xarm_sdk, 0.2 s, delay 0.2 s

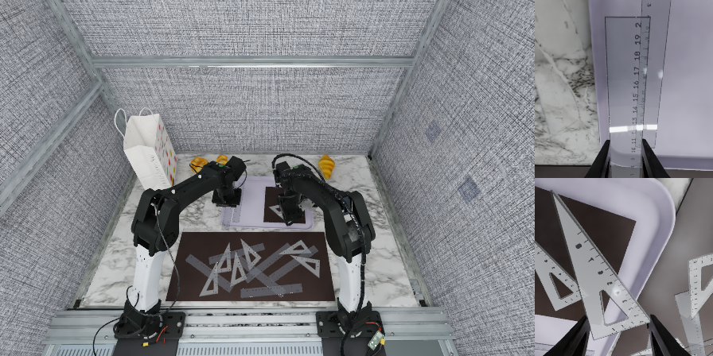R 347 -131 64, -2 6 -100, -97 -24 1, 54. L 406 97 63, 17 4 -98, -6 -100 -5, 27. Camera -126 -52 876, 64 0 -77, -1 -100 0
right.set_servo_cartesian([347.1, -130.8, 64.1, 179.6, 3.8, -76.2])
right.set_gripper_position(497)
left.set_servo_cartesian([406.0, 96.8, 62.6, -177.2, -9.8, -4.2])
left.set_gripper_position(245)

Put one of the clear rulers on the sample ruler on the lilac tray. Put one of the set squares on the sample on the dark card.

right.set_servo_cartesian([392.9, -108.9, 62.3, 179.9, 3.8, -76.5])
right.set_gripper_position(388)
left.set_servo_cartesian([448.2, 74.5, 61.7, -177.4, -10.0, -4.3])
left.set_gripper_position(145)
